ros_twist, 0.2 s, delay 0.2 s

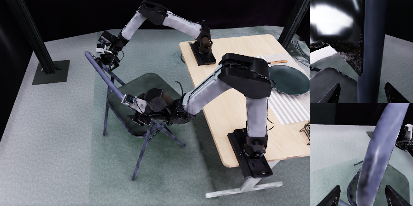R -429 -83 75, -66 59 -47, 46 81 36, 70. L -566 284 -21, -41 -89 -21, -85 45 -26, 70. Camera -414 -631 761, 9 63 -77, 99 -14 0

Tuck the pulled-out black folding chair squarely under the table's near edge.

right_twist: {linear: {x: -0.001, y: -0.003, z: 0.002}, angular: {x: 0.00, y: 0.00, z: 0.00}}
right_gripper: {position: 0.070}
left_twist: {linear: {x: 0.000, y: -0.002, z: -0.002}, angular: {x: 0.00, y: 0.00, z: 0.00}}
left_gripper: {position: 0.070}
